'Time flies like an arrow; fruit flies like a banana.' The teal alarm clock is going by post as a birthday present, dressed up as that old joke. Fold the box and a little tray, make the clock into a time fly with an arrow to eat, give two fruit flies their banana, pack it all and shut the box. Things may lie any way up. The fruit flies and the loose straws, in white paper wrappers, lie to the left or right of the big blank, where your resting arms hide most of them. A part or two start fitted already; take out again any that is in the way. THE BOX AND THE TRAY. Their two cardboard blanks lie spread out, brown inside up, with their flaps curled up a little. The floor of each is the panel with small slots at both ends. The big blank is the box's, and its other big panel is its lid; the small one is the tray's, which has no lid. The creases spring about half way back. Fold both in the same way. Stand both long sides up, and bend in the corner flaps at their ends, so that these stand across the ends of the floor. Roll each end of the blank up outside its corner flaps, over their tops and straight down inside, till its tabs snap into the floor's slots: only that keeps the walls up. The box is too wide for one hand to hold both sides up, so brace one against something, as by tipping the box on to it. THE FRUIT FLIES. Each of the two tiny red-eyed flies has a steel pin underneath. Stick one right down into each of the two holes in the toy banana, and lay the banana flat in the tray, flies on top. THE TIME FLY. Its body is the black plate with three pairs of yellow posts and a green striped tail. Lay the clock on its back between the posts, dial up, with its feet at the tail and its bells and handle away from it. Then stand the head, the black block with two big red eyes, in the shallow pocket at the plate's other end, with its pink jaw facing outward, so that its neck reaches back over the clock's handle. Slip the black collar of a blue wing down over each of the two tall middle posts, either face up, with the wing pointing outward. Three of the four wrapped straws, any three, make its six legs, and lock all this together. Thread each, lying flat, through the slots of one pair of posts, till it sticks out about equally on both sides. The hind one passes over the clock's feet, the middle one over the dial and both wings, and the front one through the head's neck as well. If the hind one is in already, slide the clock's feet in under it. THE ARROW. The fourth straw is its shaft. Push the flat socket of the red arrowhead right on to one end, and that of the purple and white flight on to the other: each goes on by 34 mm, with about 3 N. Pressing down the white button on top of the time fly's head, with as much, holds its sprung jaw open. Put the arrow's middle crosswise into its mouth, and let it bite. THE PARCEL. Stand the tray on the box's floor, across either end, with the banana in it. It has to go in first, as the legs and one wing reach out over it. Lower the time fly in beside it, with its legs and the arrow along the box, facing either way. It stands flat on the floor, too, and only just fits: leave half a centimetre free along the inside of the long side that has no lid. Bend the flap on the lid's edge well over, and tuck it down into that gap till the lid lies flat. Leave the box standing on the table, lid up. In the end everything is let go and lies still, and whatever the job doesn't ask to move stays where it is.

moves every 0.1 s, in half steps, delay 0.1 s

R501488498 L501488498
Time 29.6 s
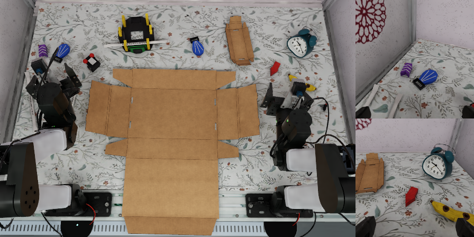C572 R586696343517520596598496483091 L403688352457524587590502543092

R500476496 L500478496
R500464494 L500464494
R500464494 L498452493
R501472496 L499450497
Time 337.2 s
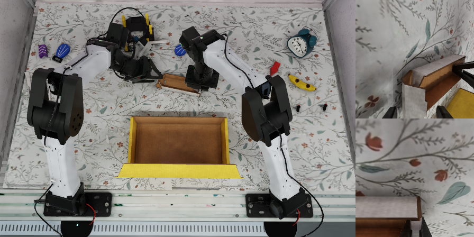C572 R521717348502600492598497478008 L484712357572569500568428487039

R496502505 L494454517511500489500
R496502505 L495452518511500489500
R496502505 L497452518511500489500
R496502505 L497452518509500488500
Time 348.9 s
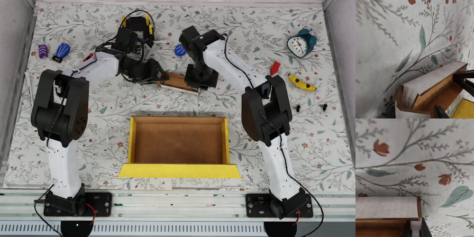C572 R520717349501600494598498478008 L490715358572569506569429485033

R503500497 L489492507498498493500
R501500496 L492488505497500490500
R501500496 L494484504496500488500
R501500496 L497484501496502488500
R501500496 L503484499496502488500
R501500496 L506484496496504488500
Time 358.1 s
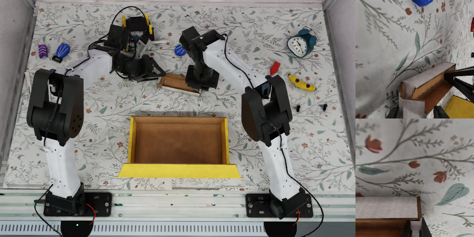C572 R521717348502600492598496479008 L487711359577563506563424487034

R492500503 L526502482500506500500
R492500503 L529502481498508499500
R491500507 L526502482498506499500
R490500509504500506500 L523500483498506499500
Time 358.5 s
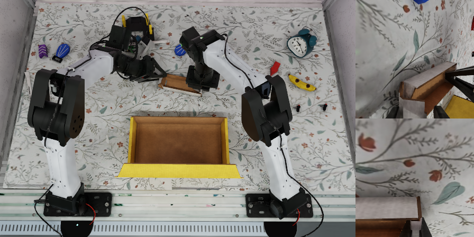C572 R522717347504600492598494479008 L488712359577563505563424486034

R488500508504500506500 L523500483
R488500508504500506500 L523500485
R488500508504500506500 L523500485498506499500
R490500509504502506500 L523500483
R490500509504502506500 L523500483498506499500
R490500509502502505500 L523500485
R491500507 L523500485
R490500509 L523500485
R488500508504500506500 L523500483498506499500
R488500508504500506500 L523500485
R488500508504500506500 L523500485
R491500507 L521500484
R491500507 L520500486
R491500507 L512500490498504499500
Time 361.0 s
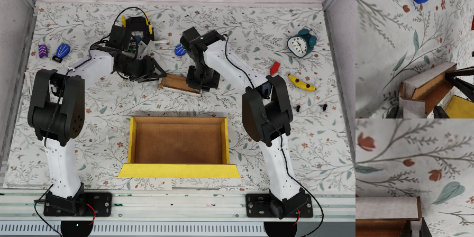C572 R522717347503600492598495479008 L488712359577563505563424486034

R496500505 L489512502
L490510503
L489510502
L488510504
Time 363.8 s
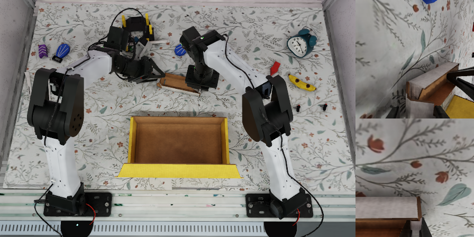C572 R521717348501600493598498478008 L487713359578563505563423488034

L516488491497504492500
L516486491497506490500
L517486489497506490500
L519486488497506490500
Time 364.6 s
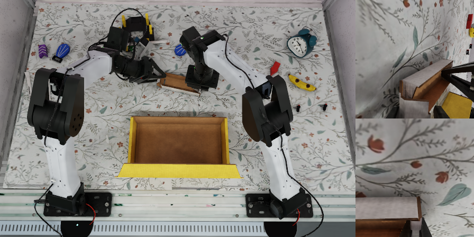C572 R521717348501600493598498479008 L488712358580559503559420488034

L530488483498508493500
L528488483498508493500
L528488483498508493500
L528488483498508493500
L528488483498508493500
L528488483498508493500
L527488485498508493500
L523488485498506493500
R495500502 L519488488498506493500
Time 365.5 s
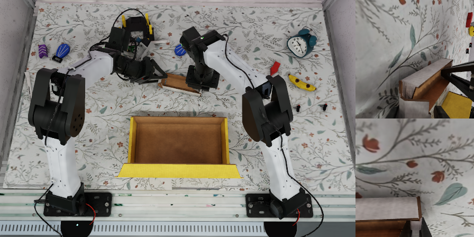C572 R521717348503600492598496479008 L489712357581559502559420487034

R492500503 L514488490498504495500
R492500503 L512488492498504495500
R494500504 L508490495
R494500504 L504492495
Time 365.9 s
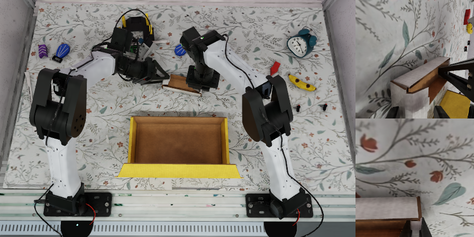C572 R522717348503600492598495479008 L491711356581558501558419486034

R494500504 L503492497
R494500504 L503492499
R494500504 L503492499
R494500504 L503492499
R494500504 L503494499
R494500504 L503494499
R494500504 L503494499
R494500504 L503494499
R494500504 L503494499
R494500504 L503494499
R494500504 L501494498
R494500504 L501494498
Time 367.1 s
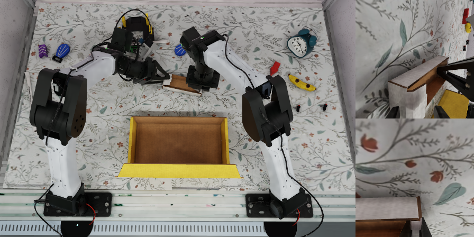C572 R522717348503600492598495479008 L491711356582557500557419486034

R494500504 L501496498
R495500502 L502498501501500503500
R494500504 L502500501503498508500
R495500502 L502502501504498512494
R495500502 L501504503506496517494
R495500502 L501504503507496520495
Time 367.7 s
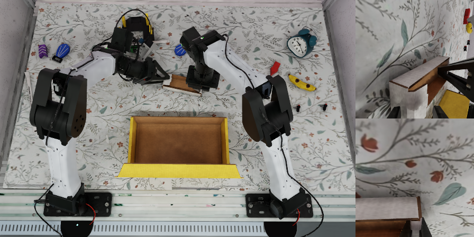C572 R522717348503600492598495479008 L491711356581559500558420487030

R495500502 L503502503509496521500
R495500502 L503500503510496523500
R495500502 L503498503512494524500
R494500504 L503500503514494525500
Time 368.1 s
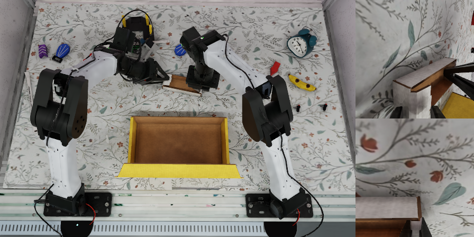C572 R522717348503600492598495479008 L491713356577563502563424486027

R494500504 L503500503514494525500
R495500502 L501502503514494525495
R494500504 L500502500514494525495
R495500502 L500502500515494523500
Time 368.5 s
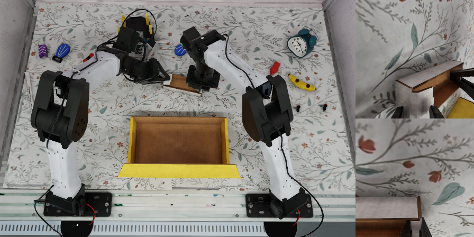C572 R522717348503600492597495477008 L491713357571570506570430485024

R493500502 L501500498515494523500
R493500502 L500500500515494523500
R493500502 L500502500515494523500
R493500502 L498502499515494523500
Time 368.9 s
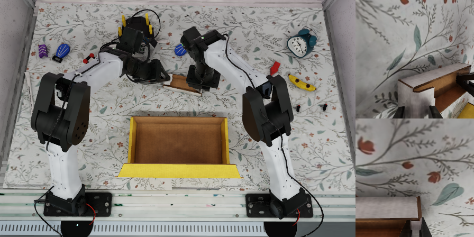C572 R522717348503600492597495477008 L491713357565575510575437483023

R493500502 L498502499515494523500
R493500502 L498502499515494523500
R493500502 L497502501515494523500
R493500502 L498502499513494518500
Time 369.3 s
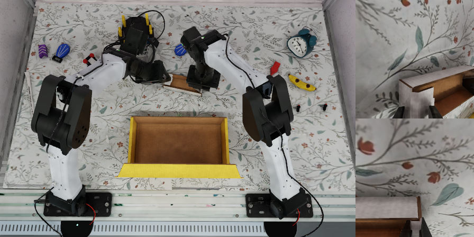C572 R522717348503600492597495477008 L492713357559580514581444481023

R493500502 L496502500510496512500
R493500502 L496500499509496510500
R493500502 L496500499508496507500
R493500502 L496500499508496507500
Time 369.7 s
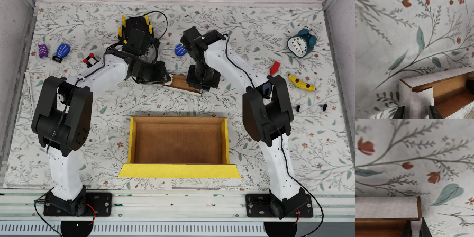C572 R522717348503600492597495477008 L492714357556581516583447481023

R493500502 L498500499506498507500
R493500502 L497500501506498507500
R493500502 L496500500506498507500
R493500502 L498500499506498507500
R493500502 L498500499506498507500
R493500502 L497500501506498507500
R493500502 L496500500506498507500
R493500502 L498500499506498507500
R493500502 L497500501508498512500
R493500502 L499502502513496516500
R493500502 L499502504516496521500
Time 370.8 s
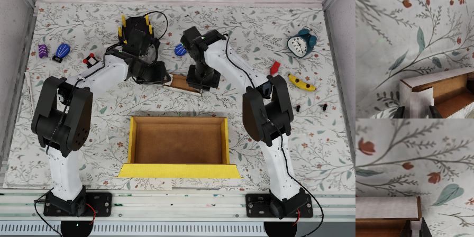C572 R522717348503600492597496477008 L492714357555582517583447481023

R493500502 L499502504517496523500
R493500502 L498502506517496523500
R493500502 L498502506517496522500
R493500502 L497502507517496522500
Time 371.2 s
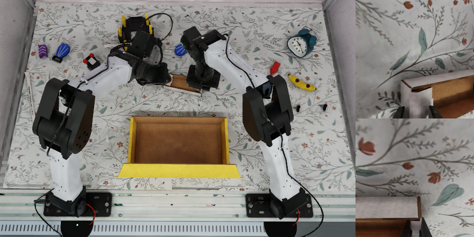C572 R522717348503600493597496477008 L492714357548585521587456479023

R493500502 L497502507517498522500
R494500500 L496502509519498522500
R494500500 L496502509519498522500
R494500500 L496502509519498522500
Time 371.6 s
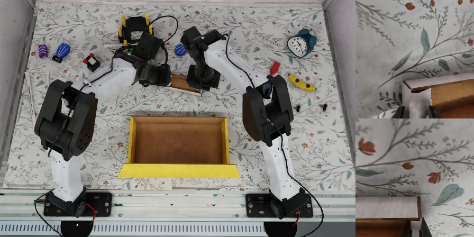C572 R522717348503600493597496477008 L492715357541588525591464478023

R494500500 L494502511519498522500
R494500500 L494502511519498522495
R494500500 L492502510521498523495
R494500500 L492500510521498523500
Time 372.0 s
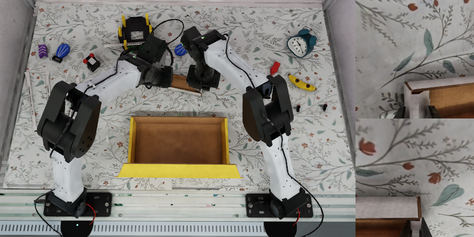C572 R522717348503600493597496478008 L492715357533590529594473477020

R494500500 L492500510522498521500
R494500500 L491502512520498520500
R494500500 L489502511520498520500
R494500500 L487502512522498521494
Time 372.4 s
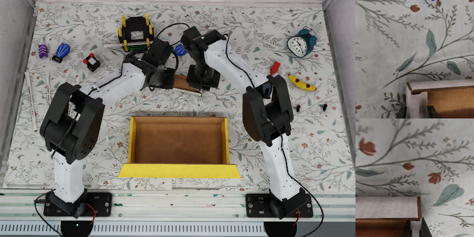C572 R522717348503600493597496478008 L492716357526591534595482476019

R494500500 L487504512521498523494
R494500500 L487504512522498521493
R494500500 L487506512520498520500
R494500500 L487504512518498515500
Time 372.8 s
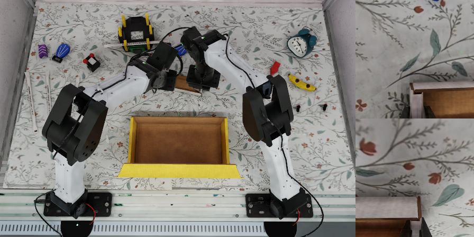C572 R522717348503600493597496478008 L491716357517590539597492476012

R494500500 L491504512515500512500
R494500500 L491502512512500509495
R494500500 L491500512511500506495
R496500500 L494500511511500506495
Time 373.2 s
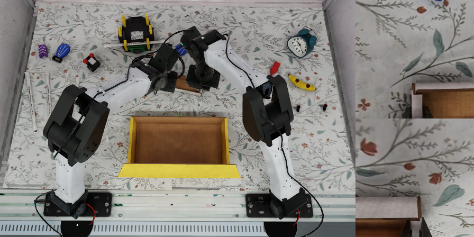C572 R522717348503600493597496478008 L490717357514590542597496476009

R494500500 L494500511511500506495
R496500500 L494502511511500506495
R496500500 L494500511511500506504
R496500499 L494502511511500506500
R496500499 L494502511511500506500
R496500499 L494502511509500505500
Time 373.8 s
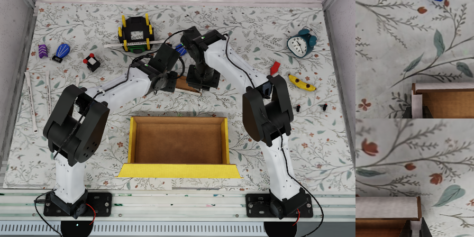C572 R522717348502600493597496478008 L490717357513590542597497476009

R496500499 L494500511509500505500
R496500499 L494500511511500506500
R496500499 L494500511511500506500
R496500499 L494502511509500505500
R496500499 L494502511509500505500
L494502511509500505500
L494500511509500504500
L496502511509500504500
R496500499 L496502509509500505500
R496500499 L495500509507500503514
L495500509506500502500
L495500507504498501512
R504500495 L493500506
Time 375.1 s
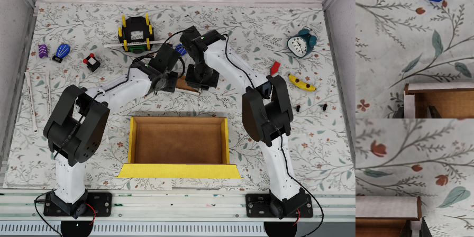C572 R521717349501600494598498479008 L490717358514590542597497475022

R505500493 L494498504502498501513
R507500494495502496500 L494498504500498500512
R510502491496504494500 L493492506500498500506
R514500490494504493500 L493486508503498499500
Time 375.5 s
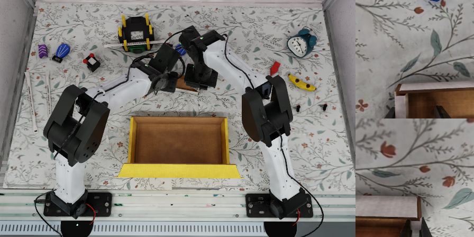C572 R519717349499600495598500480008 L491717357514590542597496475036

R514502490494504493500 L495478509
R514502490494504493500 L496474509505498498500
R514502490494504493500 L496468509508498497500
R514502490494504493500 L498460512508498497500
R514500490494504493500 L499452513510498495500
R514502490494504493500 L499442515511498493500
R514500490496504494500 L501430515514498492500
R514500490496504494500 L502422518516498491500
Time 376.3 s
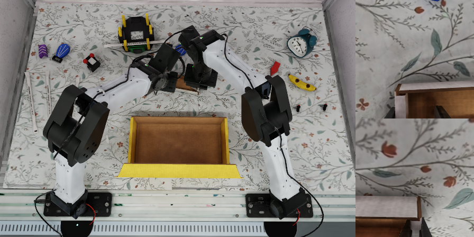C572 R519717349499600495598499480008 L491716357514590542597496475036

R516500491496504494500 L504416519519498490500
R516500491497504492500 L505416521519498488500
R518500492497504492500 L507418522519498488500
R520500493497504490500 L509422523519498488500
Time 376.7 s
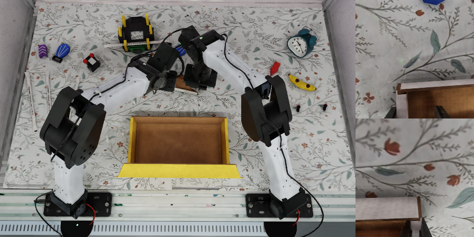C572 R518717349498600494598501480008 L490714357514590542597496475036

R522502493497504490500 L508426524519498488500
R522502493497504490500 L510428525519498488500
R522502493497504490500 L510428525519498488500
R522502493497504490500 L510428525519498488500
R522502493497504490500 L510430525519498488500
R522502493497504490500 L510430525519498488500
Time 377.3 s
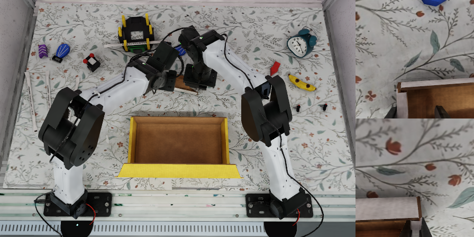C572 R518717349498600494598501480008 L490713357514590542597496475036

R522502493497504490500 L510434525519498490500
R523502491497504490500 L508444524518498492500
R519500490497504492500 L506450524516498491500
R519502490495504492500 L506450524516498491500
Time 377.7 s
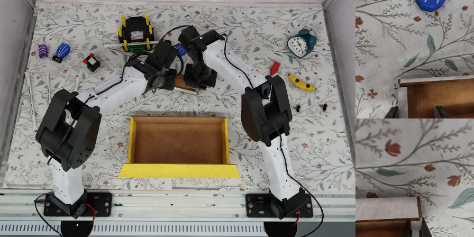C572 R518717349498600494598501480008 L490710357516589543597495475036

R519502490495502492500 L506452524515498493500
R517500489497502492500 L506454524515498493500
R517502489497502492500 L506454524515496493500
R516502491497502492500 L505454526517496494500
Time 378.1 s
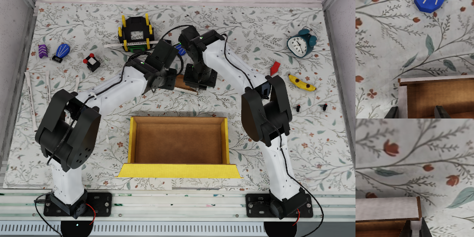C572 R518717349498600494598501479008 L490710357517589543597494475036

R516502491497502492500 L503454525517496494500
R517502489497502492500 L503454525517496494500
R517500489497502492500 L504454523515496493500
R517502489496502494500 L504454523515496493500
R517502489496500494500 L503456525515496493500
R517502489497500492500 L503456525515496493500
R517502489497500492500 L504456523515496493500
R517502489496500494500 L500500500500500500500
R517502489496500494500
R517502489496500494500
R516502491496500494500
R516502491496500494500
R514500492496500494500
R514500492496500494500 L499498504
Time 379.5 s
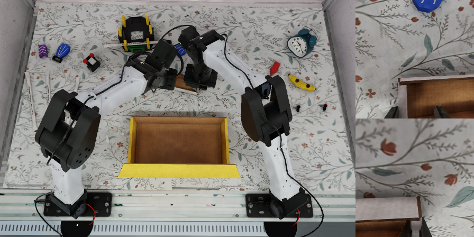C572 R519717349499600494598500479008 L491710356518589542596493474036

R514500492496500494500 L499496504
R514500492498500495500 L499496504
R513500494498500495500 L499498504
R514500492496500494500 L499496504
R514500492498500495500 L499496504
R514500492498500495500 L499498504
R514500492498500495500 L499496504
R514500492496500494500 L499496504
R514500492498500495500 L499498504
R513500494498500495500 L499496504
R513500494498500495500 L499496504
R513500494498500495500 L499498504
R513500494498500495500 L499498502500500500500
R513500494498500495500 L500500500
R514500492498500495500
R514500492498500495500
R513500494498500495500
R513500494498500495500
R513500494498500495500
R513500494
R512500496
R510500495
R510500495
R510500495
R510500495
R510500495
R510500495
R510500495
R508500495
R508500497
R508500497
R508500497
R507500494
R507502494
R507500494
R508500497
R508500497
R506500496
R506500496
R506500496 L497488514507496498500
R506500496 L497476525515494499500
R506500496 L499466525516494497500
R506500496 L499456525519494496500
R506500496 L499458525517496496500
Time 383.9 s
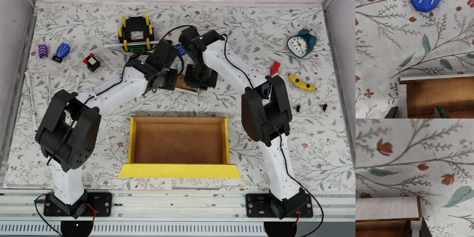C572 R519717349500600494598499479008 L492709356518588543596493474036

R504500495 L494462521514494497500
R504500495 L486474520509494499500
R504500495 L483480517508492501500
R504500495 L483482517508494501500
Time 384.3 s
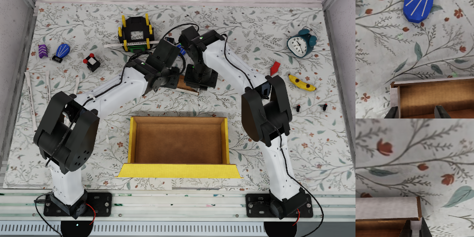C572 R519717349500600494598499479008 L494707357521586546596491473036

R504500495 L483482517508492501500
R504500495 L483482517508492501500
R506500496 L482484514506492500500
R506500496 L482482514506494502500
R504500495 L482484514506494502500
R502500494 L482484514506492502500
R502500494 L482484514506492502500
R503500497 L482484514506492502500
R503500497 L482484514506492502500
R501500496 L482484514506492502500
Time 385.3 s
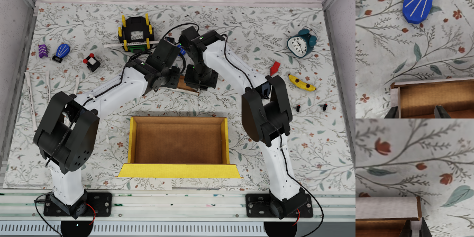C572 R520717349501600494598498479008 L494706357521586546596491472036

R501500496 L482484514506492502500
R501500496 L481484516506492502500
R501500496 L482484514506492502500
R501500496 L484484515506494502500
R501500496 L484484513506494502500
R501500496 L484484513506494502500
L484484513506494502500
L484484513506494502500
L484484513506494502500
L485484511506494502500
L485484511506494502500
L487486512506494502500
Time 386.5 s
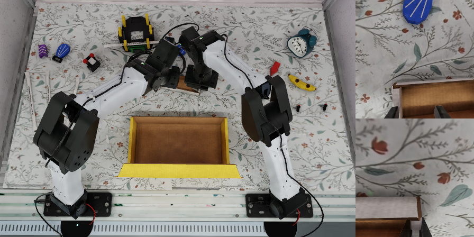C572 R520717348501600494598497479008 L494706357521586546596491472036

L487488512506494502500
L488490510506494502500
L488490510506494502500
L488490510504494501500
L488490510504496501500
L488490510504496501500
L488490510504496501500
L488490510504496501500
L488490510504496501500
L488492508504496501500
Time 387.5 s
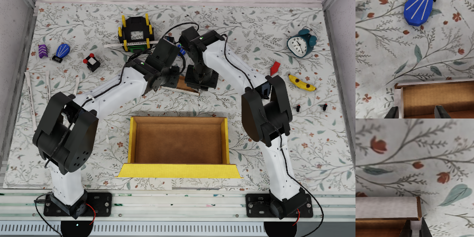C572 R520717348502600493598497479008 L494705358521586547596491473036

L490494509
L493496506
L497500503
L497500503
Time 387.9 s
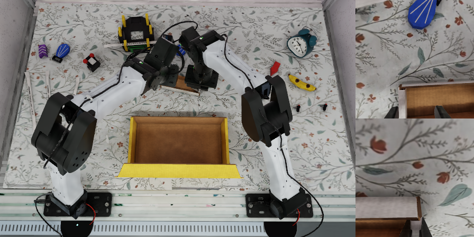C572 R520717348502600493598497479008 L493704358520585548596492474036

R497486501 L469492509
R497472501 L440486516
R497462501 L423482518
R493440508505500504500 L417488511
R491424514510500508500 L419498504495506502500
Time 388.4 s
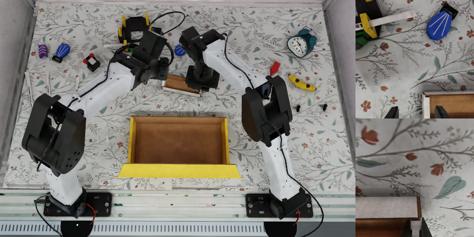C572 R521716347503600491598495479008 L483699363519583552597492478036

R491420514512500509500 L429508496492510503500
R492402510515496510500 L455516489492510505500
R490382509519492512500 L481522482492510505500
R488370508522490515500 L502526477490510503500
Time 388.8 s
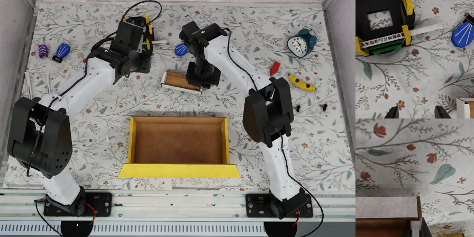C572 R521710346503600491598495479008 L472696366518583553598492479036

R490384498518476513500 L507526477490510503500
R495406485514462509500 L507526477491508501500
R496434477507452505500 L506524479491508501500
R495452474506446502500 L506524479491506501500
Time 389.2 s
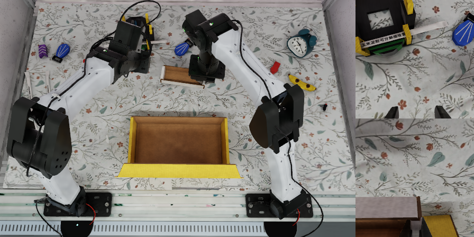C572 R522695345500600496599500490008 L471696366518583553597493478036

R494462472504444501500 L505524481493506502500
R496464471506442502500 L503522480493506502500
R498466471506442502500 L503524480493506502500
R500468472506442502500 L505522482493506502500
